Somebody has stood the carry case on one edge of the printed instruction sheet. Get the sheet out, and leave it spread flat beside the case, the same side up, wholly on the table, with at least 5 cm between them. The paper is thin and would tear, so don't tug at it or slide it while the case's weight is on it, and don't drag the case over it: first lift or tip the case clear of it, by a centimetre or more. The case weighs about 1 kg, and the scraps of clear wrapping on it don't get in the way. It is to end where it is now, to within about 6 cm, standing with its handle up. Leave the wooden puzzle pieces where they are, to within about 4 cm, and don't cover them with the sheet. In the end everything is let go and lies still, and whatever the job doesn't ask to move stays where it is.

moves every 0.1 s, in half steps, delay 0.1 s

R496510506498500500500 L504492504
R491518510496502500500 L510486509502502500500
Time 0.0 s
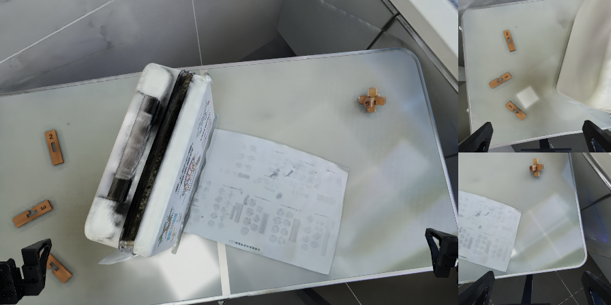C579 R593639245500586551600502497095 L415639241500587550600500500095

R479544523488506501493 L527470525502506500500
R466566534482508503493 L544460536504510498500
R453600550474512503488 L567458558504512498500
R451620557470516502491 L580464568502512498500
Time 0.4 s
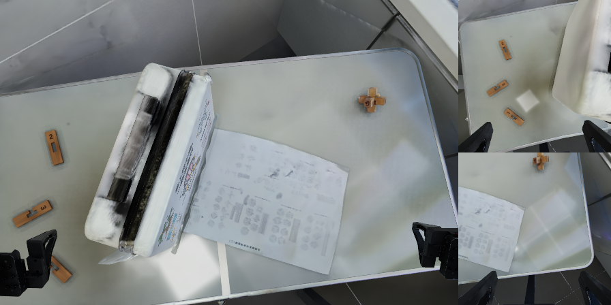C579 R589647248499590544600503497087 L421634247503585553600500494095

R453634560470520502487 L592476579502512498500
R457638560472524502491 L591484585502510498500
R461642552472524502487 L591494585504510500500
R461642550472524502491 L591496587506510500500
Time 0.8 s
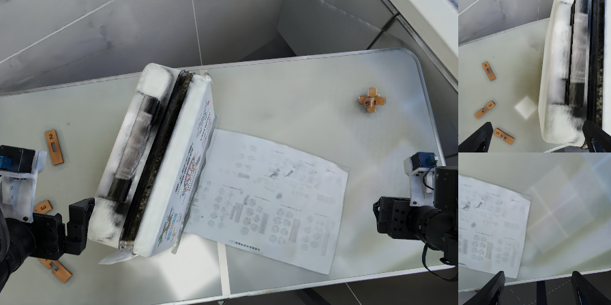C579 R580673257499597523599504489068 L439630263511583554598499481095

R468636540474522501489 L587500585506510500500
R472628533474518501493 L585500587508510500500
R479606521480516501492 L570502574506508500500
R481588515482512501495 L559506559504506500500
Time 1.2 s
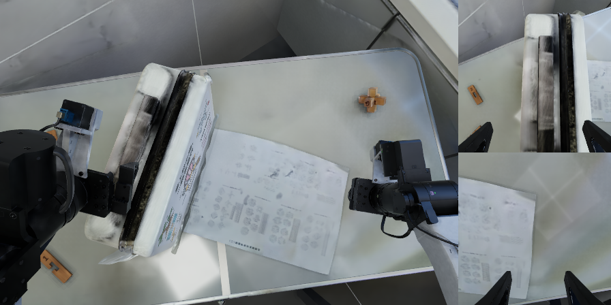C579 R576693263499600510598503481057 L453630276516581557596500473095

R486560507488510501500 L536508536
R486542499490506501500 L523510519498500502500
R488522495492504502500 L508512502496500504500
R488512491494502502500 L500512494494498504500
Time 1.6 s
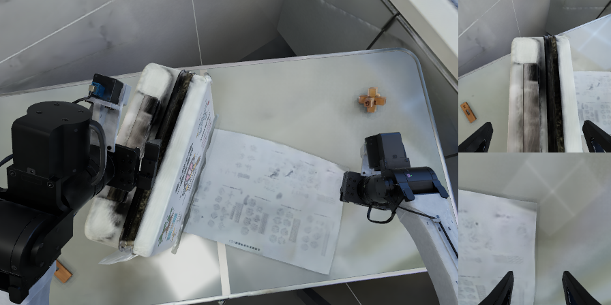C579 R575702266500600506597502476054 L461630284519579559595500469095

R491510489492500500500 L498510494494498504500
R491508487492500500500 L498508498
R491508487492500500500 L500510500
R491508487492500502500 L500514498494498504500
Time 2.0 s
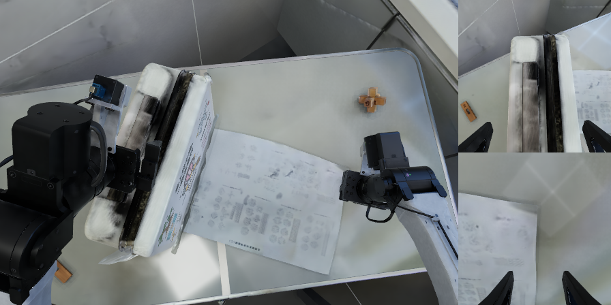C579 R575703266500600506597502476054 L460629283519579559595500469095

R493506488492500502500 L500510498
R497502488494500500500 L500504500
R498498492
R498496496
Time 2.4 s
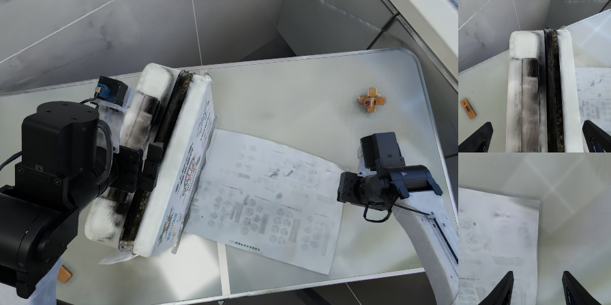C579 R574704265500600503597501476054 L460631283517581557595501470095

hold
hold
R500496504
R500496504
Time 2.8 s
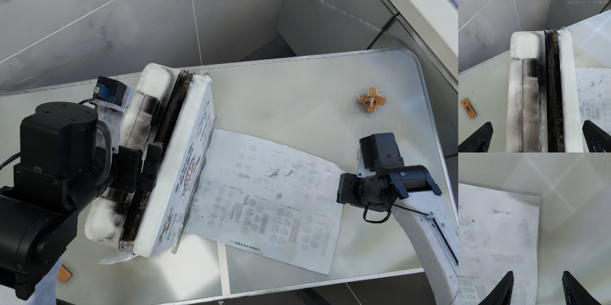C579 R574704264500600502597501476054 L460631283517580557595501470095

R500496504
R500498504
R500498504
R500498504
R500498504
L496504502500500500495
L492510504500500500495
L488528505500500500483
L488544505500500500486
L488534501508500496480
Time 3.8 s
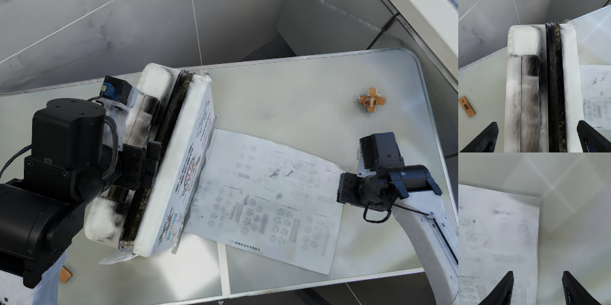C579 R574704264500600502597501476054 L459643280514588546596501470077

L495490522529500490487
L499482524531502490485
L499488518525502491491
L501488514518502495492
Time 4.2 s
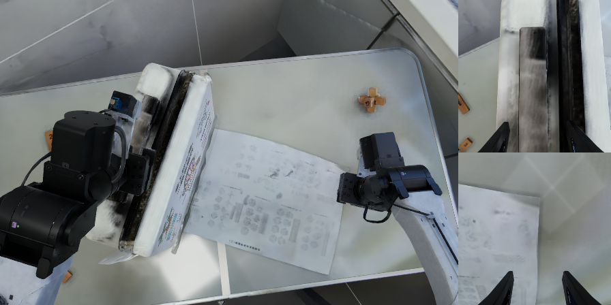C579 R574704264500600502597501476054 L459646282515584553596501471056

L499492510512502497500
L498492504508502496460
L498490498506502496460
L496490492504502498466
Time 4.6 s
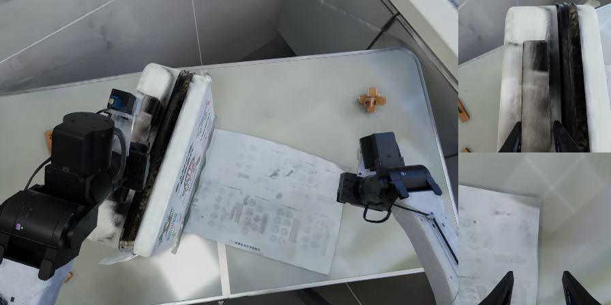C579 R574704264500600502597501476054 L459646284515581556596502472030

L500492492502504496474
L500492492502504496474
L498492492502502496474
R496504500 L492492494498502492490
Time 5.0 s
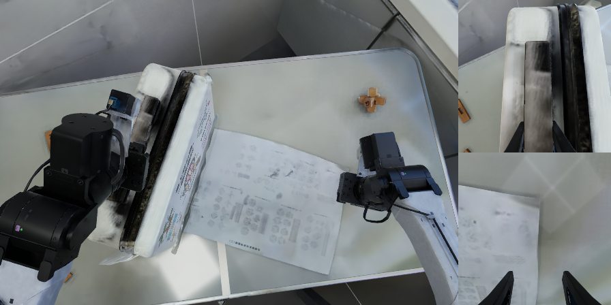C579 R574704264500600502597501476054 L459646284515581557596502471027

R492508500 L488492495497502486490
R488522497 L470492500493502478490
R488536495 L458494506491502473490
R492552492 L443496509490502469490
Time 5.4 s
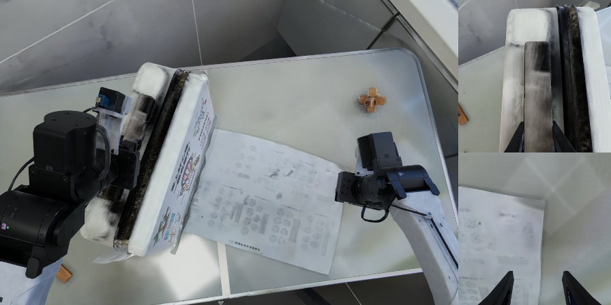C579 R572704265499600504597502476054 L455646285520580556596496471027

R499562488494504500500 L437502513490502467490
R501562490494504500500 L441504515492504471490
R501558490 L449508517493506474490
R500548492 L467508514495508482490
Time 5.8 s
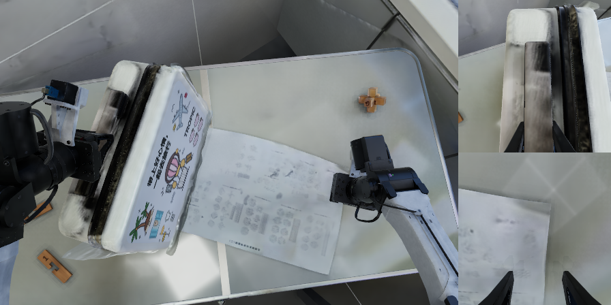C579 R572711265499600504597502475054 L442646287533578553594478475027

R501544490 L481506511497508488490
R503536490 L496504508498508494490
R503532486 L504504506498508498490
R503526486494500500460 L508502504500508500490
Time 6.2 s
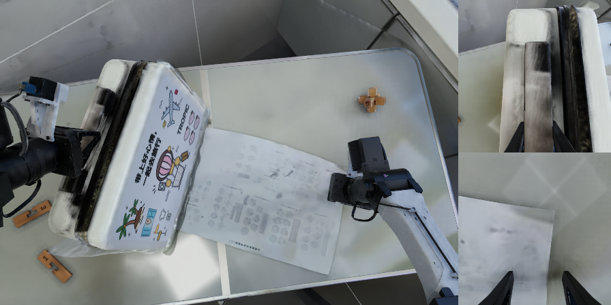C579 R572714266499600505597502475054 L438647288536577552593473475027

R503524484492500500460 L508502504500508500490
R503524482492500500465 L508502504500508500490
R503524480492500500485 L508502504500508500490
R501522480492500500492 L508502504500506500490
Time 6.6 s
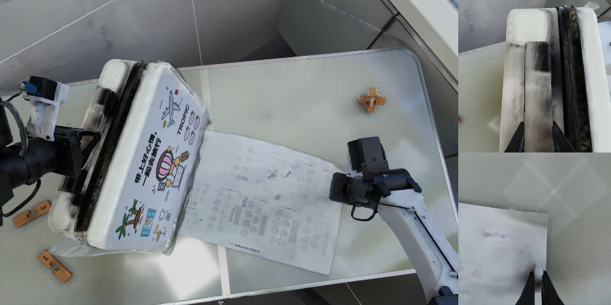C579 R572714267499600506597502475009 L438647288537577552593473475027

R501520480492500500492 L506504504
R503520482492500500492 L506504502
R503502482492500500492 L506504502
R503484482492500500492 L506504502
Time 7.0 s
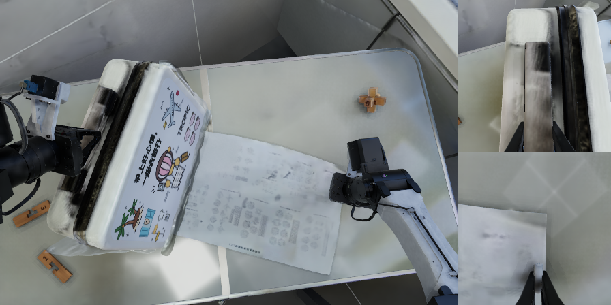C579 R572714267499600506597502475009 L438647289537577552593473473027

R501470482492500500492 L502504502
R501454482492500500492 L502502502
R501458484494500500492 L500504502
R500460496 L502502502
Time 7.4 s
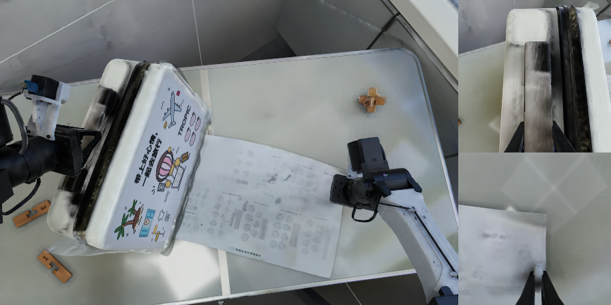C579 R572714264500600502597501475009 L438647289537577551592473473027

R500464502 L500504502
R500464508 L500502502
R499464510506500500492 L500504502
R499466512508500500492
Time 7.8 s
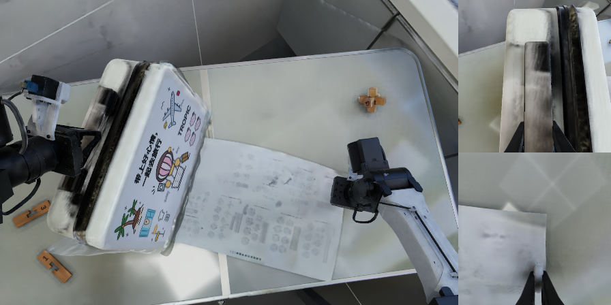C579 R572713263500600499597500475009 L438647289537577551592473473027

R499468512508500500492 L500502502
R500476508 L500502502
R500488504
hold
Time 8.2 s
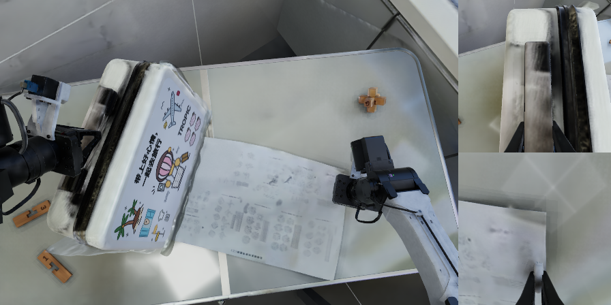C579 R572709264500600503597501475009 L438647289537577551592473473027

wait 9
R508504502
R516504505
R537504514
R557506523
R588506535
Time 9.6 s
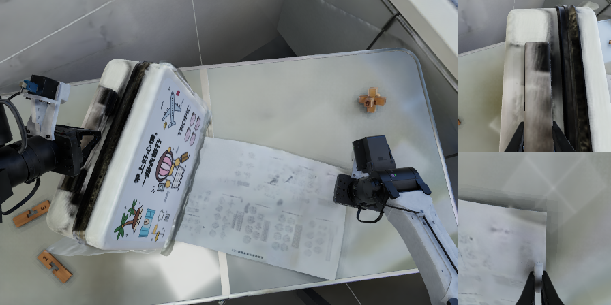C579 R574708265499600504597502474009 L438647289538577551592473473027

R606512540
R614516538494496500492
R616518536494494500492
R606516534494492500492
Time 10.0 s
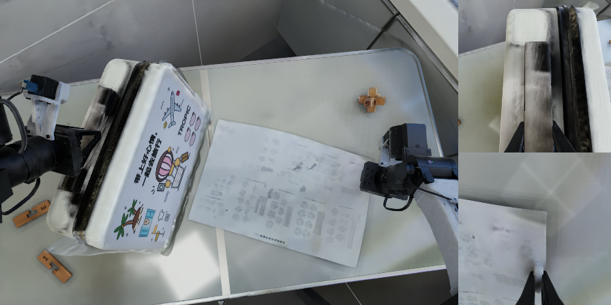C579 R590708272499600505596502471009 L438647289538577551592473473027

R599516527494490502492
R581516520492490502492
R569516514492490502492
R548518505492492502492 L506500500502500508490
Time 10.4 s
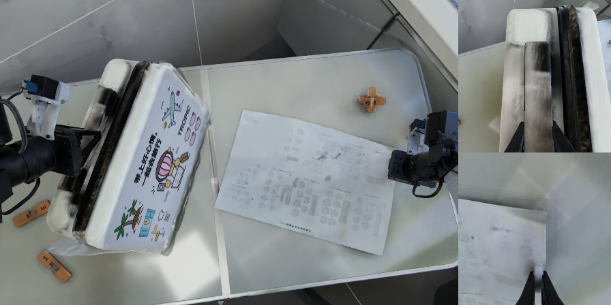C579 R606708279500600506596502472009 L438647289538577551592473473027

R534518498492492502492 L512500499503500516490
R520516493492494502525 L528496494507498524490
R514516493494496502525 L545494486508496531490
R510516495494498500519 L551494481508494534490
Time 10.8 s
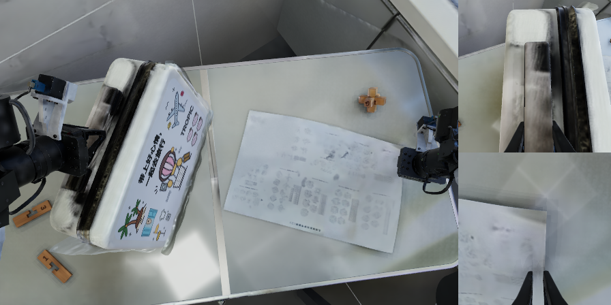C579 R609708280500600505597502474022 L442646289535577552593477471027

R510516495 L551496477506492534490
R512498493 L541498478504490528490
R512476493 L531500476503486524490
R519444481 L517500475501484518490
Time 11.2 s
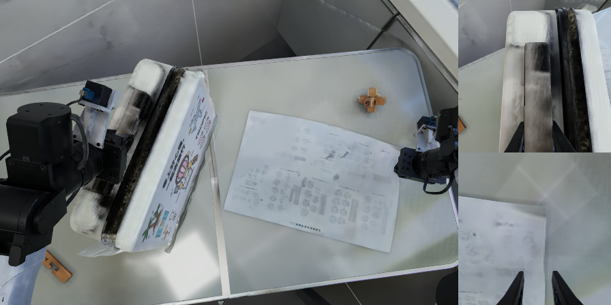C579 R609708279499600504597502475032 L454646287525579556594494466027

R524420469 L511500475499484512490
R526426457 L499500478498484508490
R527426453 L493498480496484504490
R520444467 L487498481496484502531
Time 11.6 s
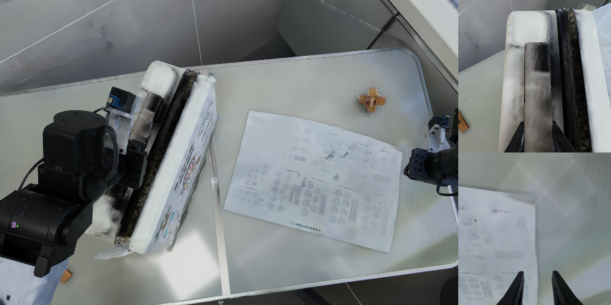C579 R612700276499600502597502474032 L459646286520579558594501466027

R511464481 L487498479496484502531
R505480488 L487498479494484502526
R504486492 L477498479494484504500
R504488494 L475498477494484504500
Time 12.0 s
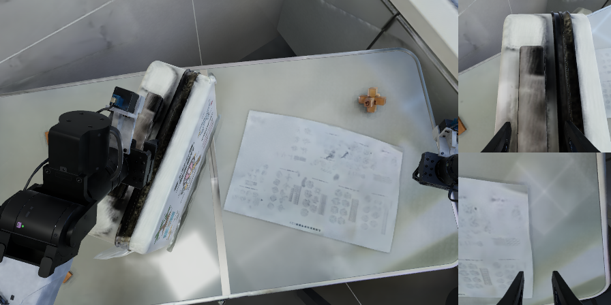C579 R614696274499600502597502474032 L461646286521578559594500466056

R504488496 L475498477494486504500
R504488496 L475488477494488504500
R504488496 L477476477494490504500
R504490498 L480450469494494504510
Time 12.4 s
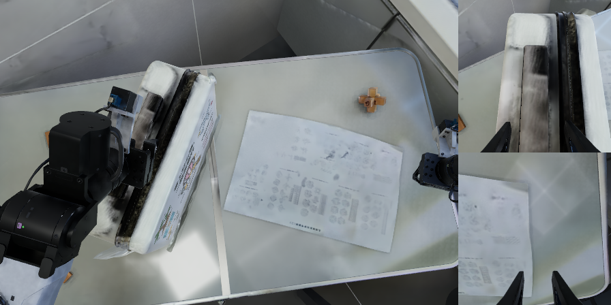C579 R614695273499600502597502475032 L460646286519579558595500470056

R504496498 L486424471498496502510
L486416465502498502512
L483426451500498502507
L481454447496498502506
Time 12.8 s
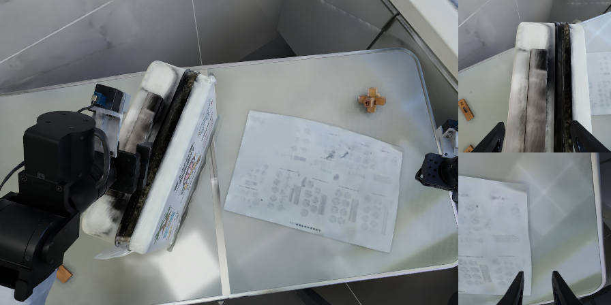C579 R614694273499600503597502475032 L458634281517579559596500472073

L483470453
L488484469
L491478481
L493472488508500500500
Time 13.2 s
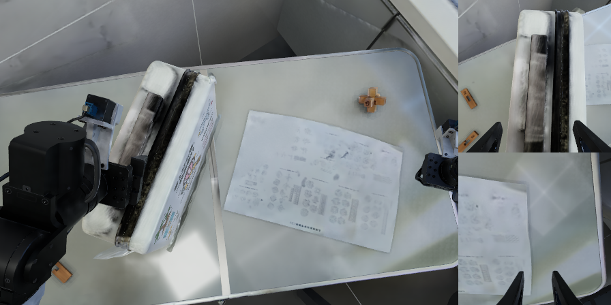C579 R614694273499600503597502475032 L456634276516583554596500473075

L495468490510500499500
L494468492510502499500
L492466492510500499500
L496468492510502499500
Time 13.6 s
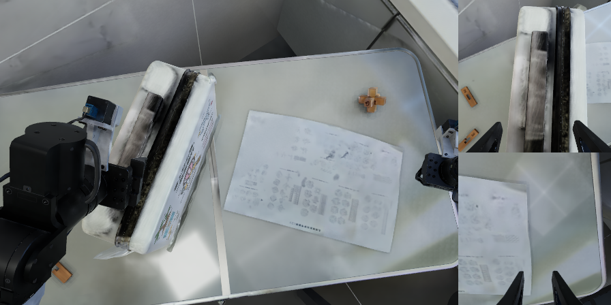C579 R614694273499600503597502475032 L456633276515583554596500473075

L498474494508502498500
L500482498506502498500
L500490502
L502498504
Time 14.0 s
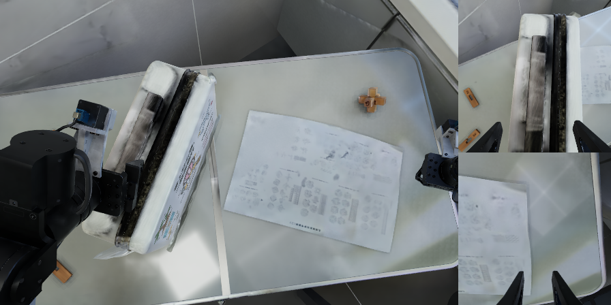C579 R614694273499600503597502475032 L456630275516581557596500473075

L502500504
L502502504
L502502504
L502502504
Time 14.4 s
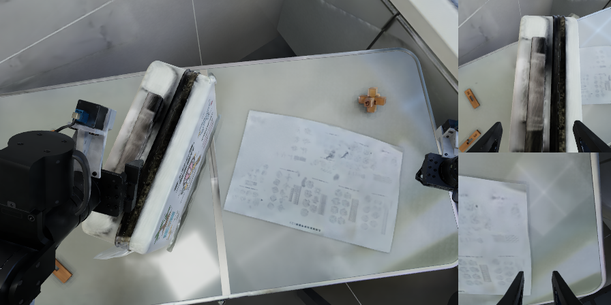C579 R614694273499600503597501475032 L456630275516580557596500472075

L502502504
L500504504
L500506504
L500506504
